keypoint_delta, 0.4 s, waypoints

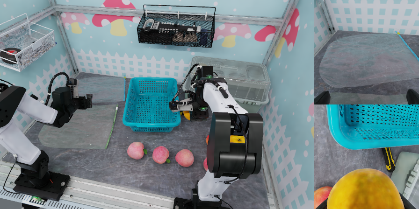R 154 579 567, -9 90 43, -4 -44 90, 70. L -378 625 724, 4 31 95, 100 1 -4, 94. Camera 744, 0 69 73, 100 0 0

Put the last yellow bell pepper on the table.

R514536470496497516485493503 L500500500500500500500500500
